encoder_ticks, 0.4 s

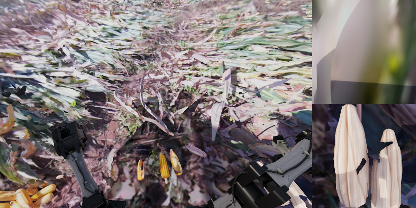R joints -61 90 97 -84 5 -63, 142 -529 407, 3 -23 -97, 2 -97 23, 68. L joints 35 135 77 -15 -26 -60, 327 568 82, -4 51 -86, 99 12 2, 77. Camera -113 -19 1023, 70 5 -71, 6 -100 -1
1355,3072,3154,1094,2109,1335,68,2441,3584,2919,1881,1753,1365,77

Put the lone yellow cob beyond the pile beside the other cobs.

1355,3072,3154,1094,2109,1335,67,2567,3730,3222,1615,1956,1430,78
